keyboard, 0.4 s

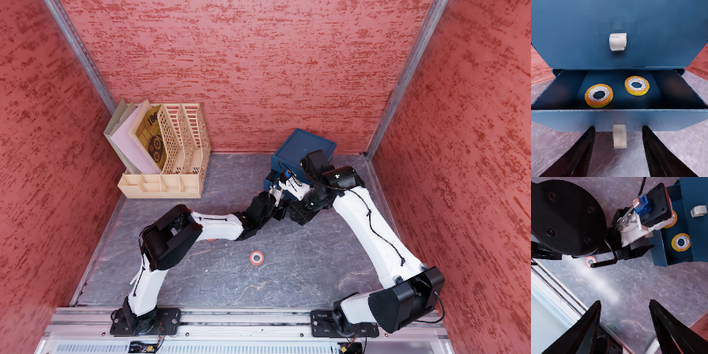R 101 635 389, -27 93 26, 69 0 72, 61. L 58 771 530, 50 39 78, 84 1 -54, 59. Camera 881, 0 77 64, 100 0 0

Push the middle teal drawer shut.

R> x1 L> d25 r12 w37 i1 q1 l2
